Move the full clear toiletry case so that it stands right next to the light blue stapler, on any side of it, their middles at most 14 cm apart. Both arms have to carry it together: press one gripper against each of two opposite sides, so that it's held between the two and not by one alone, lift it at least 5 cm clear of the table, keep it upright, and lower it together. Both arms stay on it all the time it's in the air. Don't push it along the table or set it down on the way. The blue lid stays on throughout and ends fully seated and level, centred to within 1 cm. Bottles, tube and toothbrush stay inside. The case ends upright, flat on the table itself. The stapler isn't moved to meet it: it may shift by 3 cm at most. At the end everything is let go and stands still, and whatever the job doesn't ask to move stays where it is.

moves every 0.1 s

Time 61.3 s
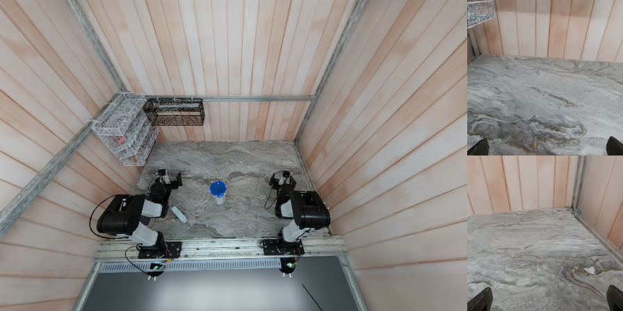C551 R573696373524516596597499476095 L406695375495518598600497506096

R493500500499499504500 L507498501499504501500
R487499501499499509500 L515497502498508502500
R477498501499498516489 L527494502496515504492
R469496502499498522489 L537490503496521506492
R467497502497499525487 L542488503495524507490
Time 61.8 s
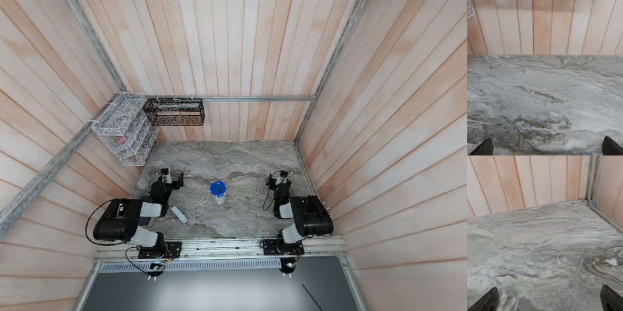C551 R565696372516521597598512482083 L412693375507521598600499493088

R467497502497500527493 L544491501494526507494
R467500500496501528489 L544496496492527507491
R467503498495501528493 L544498493492527508494
R467503497495501528489 L544498490492527508491
R466499497496501529493 L543497488493527508494
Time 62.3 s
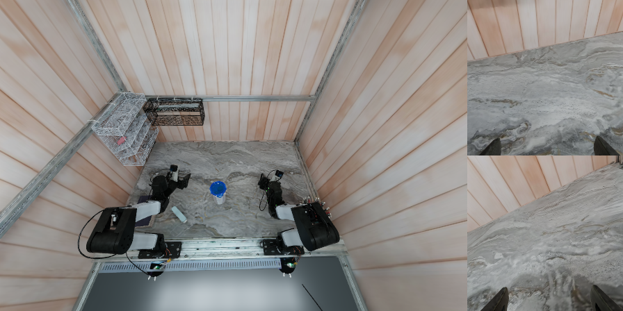C551 R549697371502530595590541485067 L427691374534530589593505463075

R465497497497501529489 L541496485493527507491
R465496496497502529493 L539496483493527507494
R465496495497502529489 L538496480493528507491
R465495495498502529493 L537496478493528507494
R464494494498502529489 L535497475493528507492
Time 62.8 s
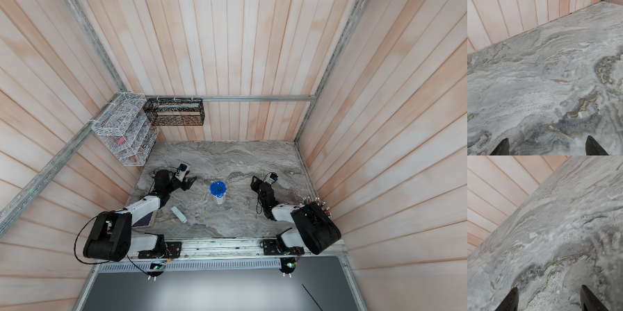C551 R533699367487535593572567485050 L440690368556541572577507436062

R464494494498502529493 L534497473493528507494
R464496493498502529493 L531497470494528507494
R465496493498502530500 L530496469494528506500
R465494492499502530500 L527497466493528506500
R466493491500502531500 L525498465493528506500
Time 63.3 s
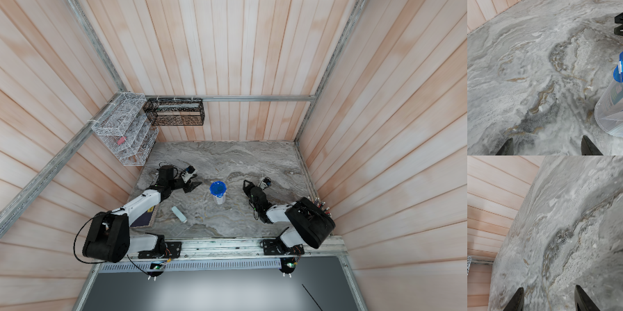C551 R518701361473535590548586482042 L451689360571550549553508415055

R467494490500502530500 L522500464492528506500
R471495489500503529500 L519503465492527505500
R481494492500503523500 L514504470492521504500
R486493494501504520500 L511503472493519503500
R489493495501504518500 L509501475494517502500
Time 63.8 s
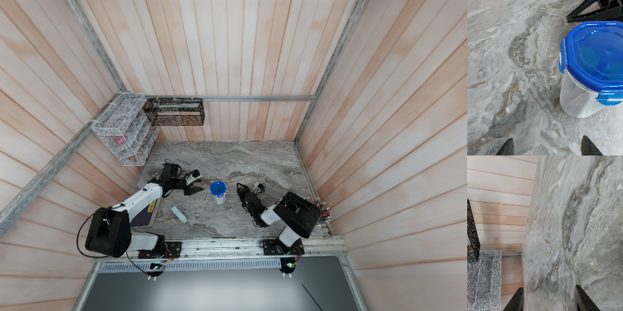C551 R506702357463528588523595479042 L456690351577559526529504405055

R489496494501503516500 L509498478495516501500
R492497495500502513500 L508497481496513500500
R495495497501503511500 L507497482496511500500
R495495497501503510500 L506497484496510499500
R495498496501502509500 L506496486496510499500
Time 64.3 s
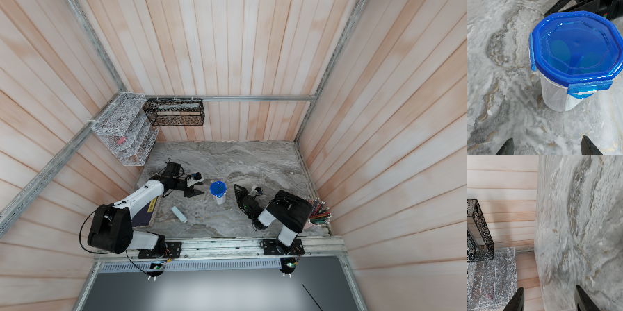C551 R502702354459524588510597478042 L457691346577562515518502402055

R496499496500502508500 L506495487497509499500
R497499496500502508500 L506495487497509499500
R497497497501502507500 L506494488497508498500
R499498498501502505500 L505494491497506498500
R502499499501502503500 L505494492497505498500
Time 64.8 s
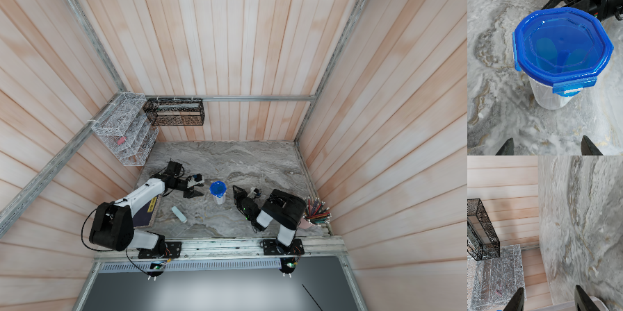C551 R500702353457521588503597478042 L458692344577563510512501401055

R503498500501502502500 L505494493497504497500
R503499500 L505494494498504497500
R503500500 L504494495498503497500
R502501500 L504494495498503497500
R503501500 L504494495497503497500
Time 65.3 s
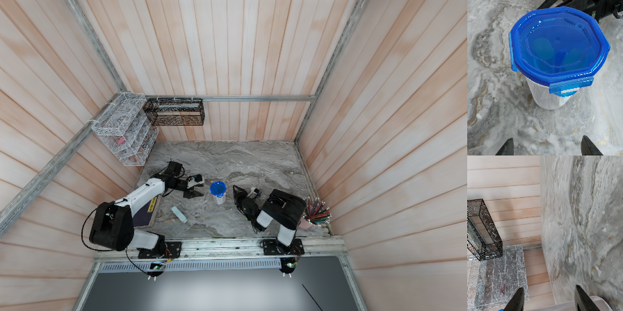C551 R500701353457520588502598478042 L458692344577564509511501401055

R502501500 L504494495497503497500
R503501500 L504493496497503497500
R503501500 L504493496498502497500
R503501500 L505492496498502497500
R502501500 L504493496498502497500
R502501500 L504493496498502497500
R498501501501503501500 L509504499499501497500
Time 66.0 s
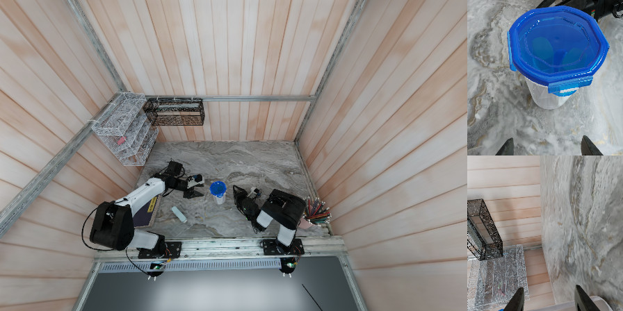C551 R500702353457520588502598479042 L458692344577564509510501401055

R493500502502505502500 L514515503500500497500
R485503501501505502500 L520528502
R479503502502504502500 L523537500
R484500503502504502500 L517526502
R486503502501504500500 L517515504500498499500
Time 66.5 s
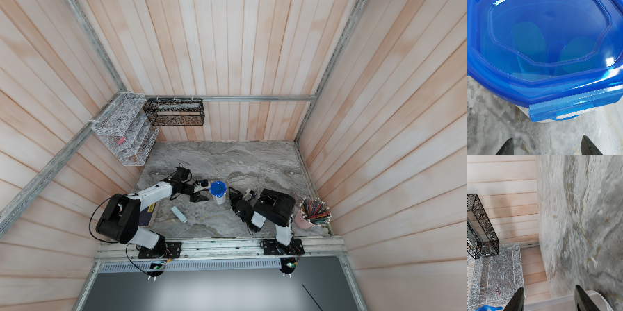C551 R493705352457521588502598478042 L465702343578563507509500400055

R486504501500504499500 L518507505500498499500
R484502501 L518503503
R487502501500502499500 L515502500498500499500
R483498496500496502500 L514495499499502496500
R474495491501490505500 L517489499502505493500
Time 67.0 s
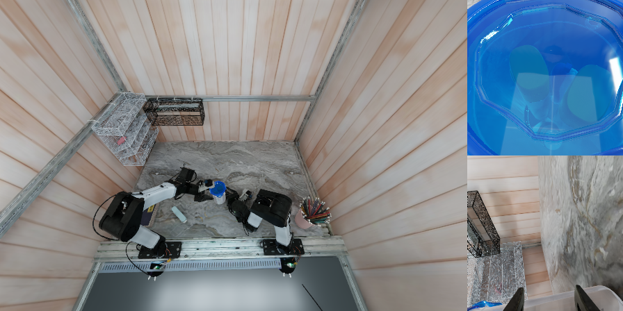C551 R489704351458519589501598479042 L470703344578562508508502400055

R469492488501487506500 L518484498502506491500
R465488485501484507500 L521478498503508489500
R465481485501484506500 L522467498504508487500
R465475486502485506500 L522456499505509486500
R465465485501486505500 L519446498505508486500
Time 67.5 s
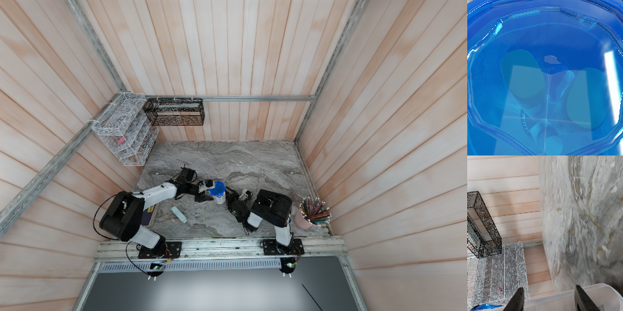C551 R488703351457519588500598478042 L471703343579562506507501400055

R464456485501486505500 L516436496505508486500
R460446482502487507500 L511427492506508486500
R457442480502487507500 L506423489506508486500
R452445475502487508500 L500430484505509486500
R449449471501487508500 L496437480504509485500
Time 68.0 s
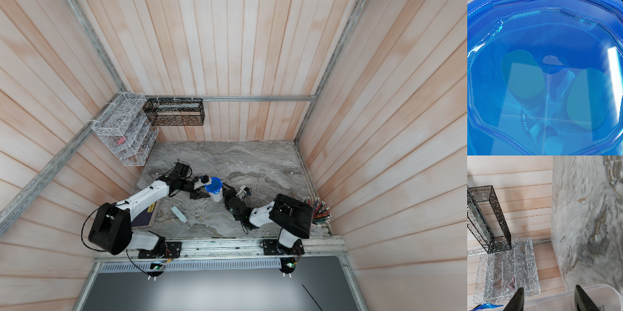C551 R484689349457518589499598480042 L466689341579561508508501400055

R444463467500486508500 L491452473503508486500
R441473464499486507500 L487463468502508486500
R449478469499486507500 L495470474502509486500
R446484467499486507500 L492476472502508486500
R443486465499486507500 L489478470502508486500
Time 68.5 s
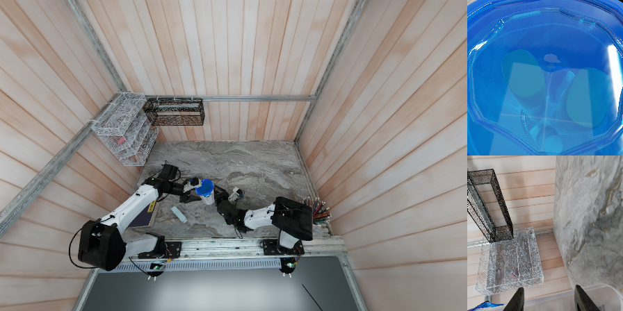C551 R473685343455518587499598479042 L456684334579561509511500401055

R446485468499487507500 L492478473502507486500
R446483466500487508500 L491475473502506485500
R445483465500487507500 L491475473502506484500
R442484463500486509500 L488479473502504484500
R443484463499486510500 L490482475503504484500
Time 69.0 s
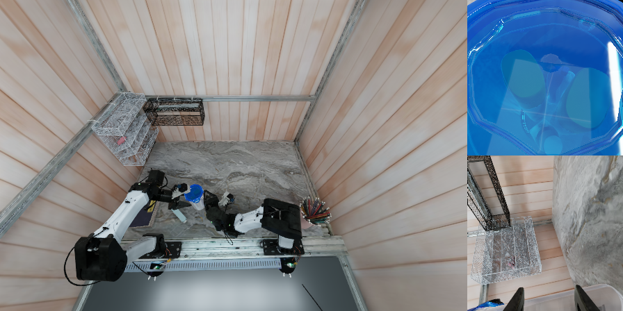C551 R461685336452518586499598479042 L444685326578561511514500401055

R449490465499486512500 L495492482504504485500
R452496468500486513500 L499501489505503485500
R459506471500486512500 L504508493505503485500
R463511474500487512500 L507512498505503485500
R467508477500487511500 L512509500505503485500
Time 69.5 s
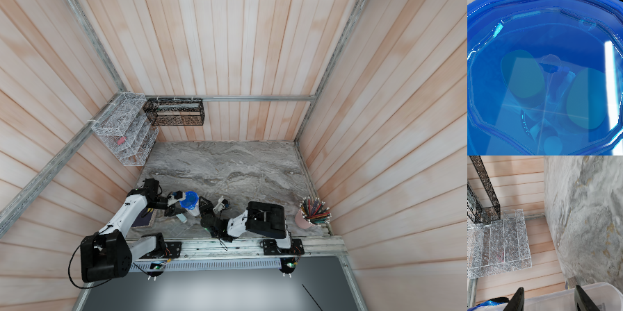C551 R455696332451519585500598479042 L438695323578562512516500401055

R469506478500487511500 L514506501504503485500
R470499478500487512500 L516498501504503485500
R470495478500486512500 L516495499503503485500
R473497479499487509500 L514495497502502487500
R477501481499488506500 L512497496500502490500
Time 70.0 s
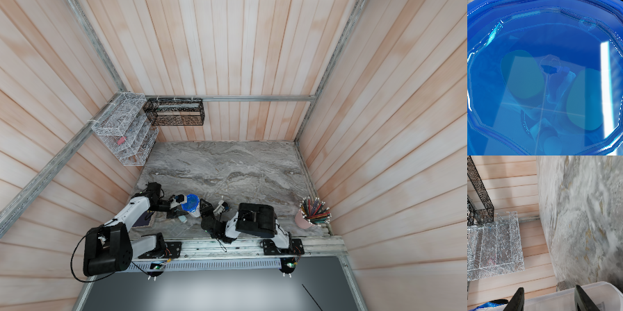C551 R455703332452519586500598479042 L438703323578561514516502401055

R486503487499492502500 L508495495499502493500
R494506492500496498500 L504497493497501497500
R502507495500498497500 L499498491496502498500
R510508498500499496500 L494499490496502500500
R516506499500499497507 L488495488495502500507
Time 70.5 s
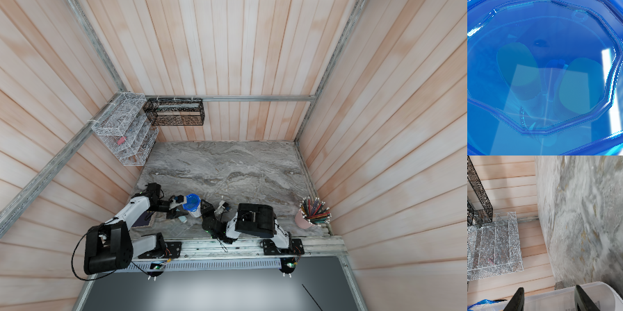C551 R457705332452520585502598478043 L437704322578562513515502401056

R518501500501499498507 L484490488495502500507
R515493502501499500521 L486484489496502499523
R511487502501499501517 L491482487495503498519
R509486503501500502509 L495482486495503498510
R508489503 L497484486494503498500
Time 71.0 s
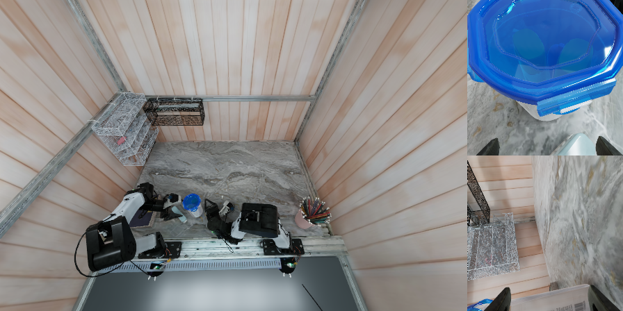C551 R462705331451521585504597478065 L431700322576563513515503401079

R506493502 L498486487494502497500
R505493503 L499487489495501497500
R504491503 L500487492495500497500
R504490503502501500500 L500486494496500497500
R503490502 L500485495497499497500
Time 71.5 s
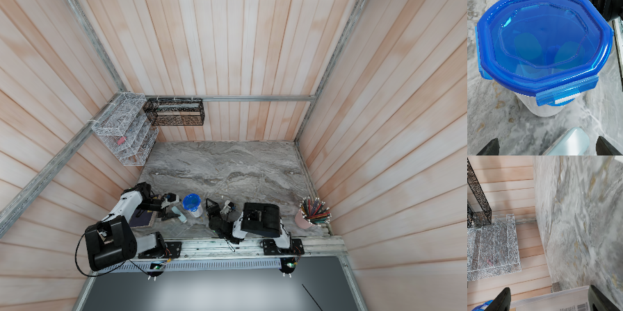C551 R464704332451521585503597478065 L429697322576563513514503401079

R503492502 L501487494496499497500
R503493502 L502490493496500497500
R503494502 L503491493496500497500
R503495502 L503491493496500497500
R503495502 L503491494496500497500
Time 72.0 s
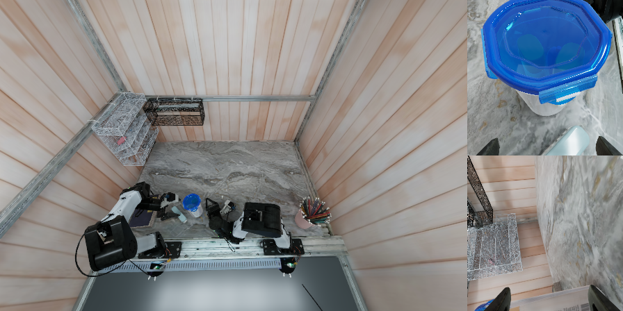C551 R464703332451520585503598479065 L429697322577563513515503401079

R503496501 L503491494496500497500
R503499501 L503491494496500497500
R503501501 L503492493496500497500
R502502501 L503492493496500497500
R502501501 L503493494496500497500
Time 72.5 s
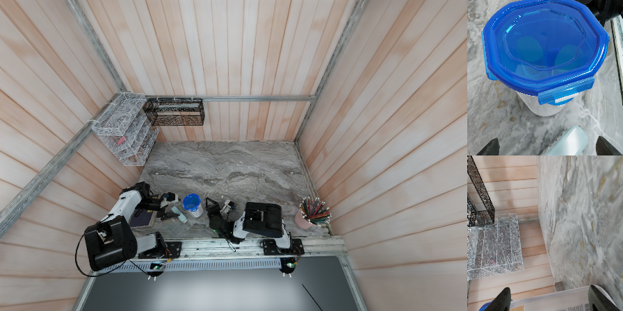C551 R464702332451520585503598479065 L429696322577563513514503401079

R502501501 L503493494497500497500
R502501501 L502493495497499497500
R502501501 L502494495497499497500
R502501501 L503494495497499497500
R502501501 L503494495497500497500
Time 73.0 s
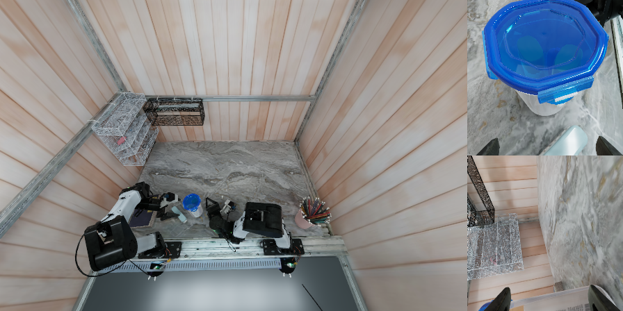C551 R464702332451520585503598479065 L429696322577563513515503401079

R502501501 L503494495497500497500
R502501501 L503494495497500497500
L503494495496500497500
L503494495496500497500
L503495496497499497500
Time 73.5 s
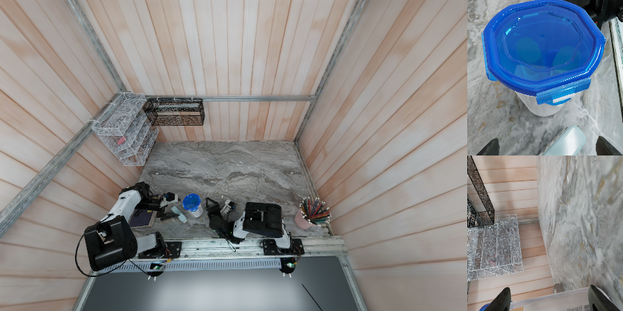C551 R464702332452520585503598479065 L429696322577563512514502401079

L503496496497499497500
L503496496497499498500
L503496496497499498500
L503496496497499498500
L503496496498500498500
L503496496498499498500
L503496497498499498500
L502496497
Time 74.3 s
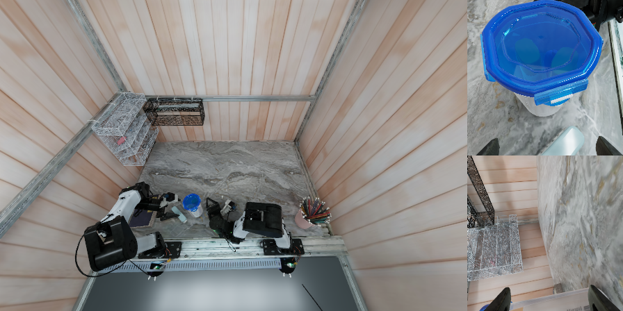C551 R464702332452520585504598479065 L429695321577563512514502401080

L502497497498500498500
L502497497498500498500
L502497498
L502497498
L502497498
L502497499
L502497499
L502497499
L502497499
L502497499
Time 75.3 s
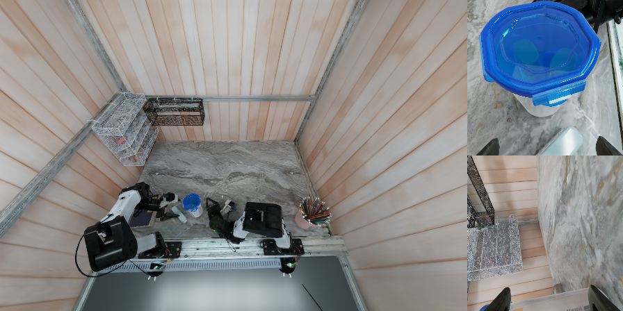C551 R464702332452520585504598479065 L429695321577562512514501401080

L502497499
L502498499
L501499499
hold
hold
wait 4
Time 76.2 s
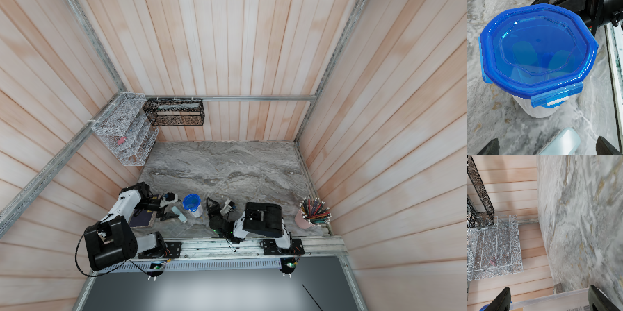C551 R464702332452520585504598479065 L430695320578562511514499401080

hold
hold
hold
hold
hold
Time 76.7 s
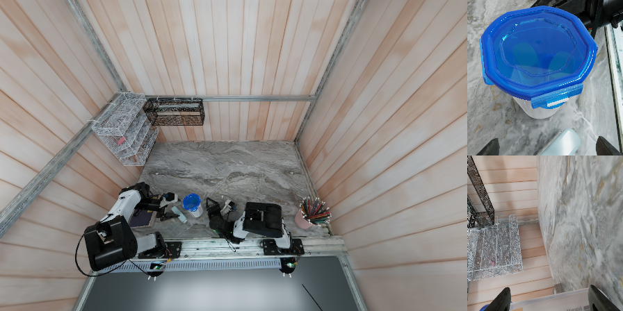C551 R464702332452520585504598479065 L430695321578561511514500401080

hold
hold
hold
hold
hold
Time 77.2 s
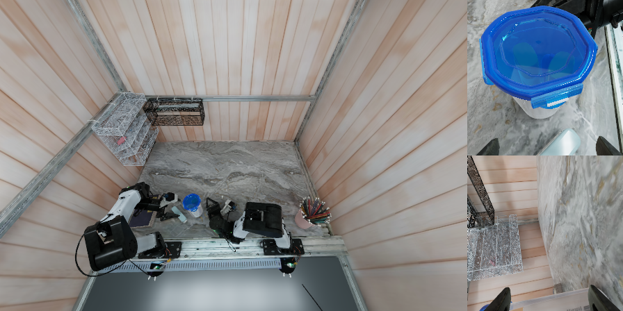C551 R464702332452520585504598479065 L430695321578561511514500401080

done
